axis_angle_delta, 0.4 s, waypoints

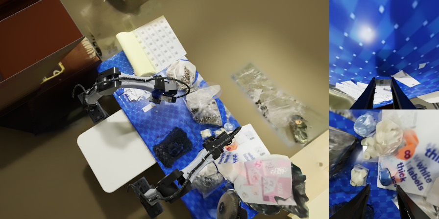R 460 -279 63, 33 -1 -94, -7 -100 -1, 56. L 344 135 26, -6 10 -99, -76 -65 -2, 32. Camera 185 -204 1256, 13 20 -97, 83 -56 0

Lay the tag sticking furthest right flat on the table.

right position: 0.0 0.0 0.0; rotation: -0.14 -0.68 0.72 0.1; gripper: 5.6
left position: 0.5 -0.4 2.3; rotation: -0.54 -0.84 0.02 2.8; gripper: 2.6
